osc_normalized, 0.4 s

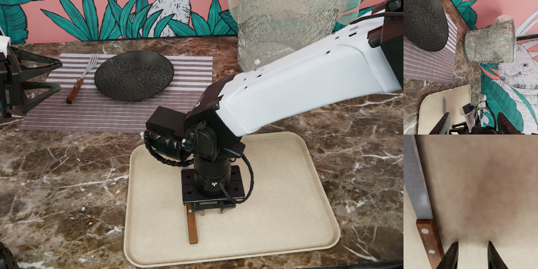R 154 0 16, -1 -1 -100, 3 -100 1, 29. L 322 264 205, 54 -79 -30, 1 -35 94, 47. Camera -129 32 551, 66 -3 -75, -6 -100 -1

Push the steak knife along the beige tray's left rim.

[0.002, 0.012, -0.002, 0.000, 0.000, 0.000, 0.33, 0.000, 0.000, 0.000, 0.000, 0.000, 0.000, -0.10]
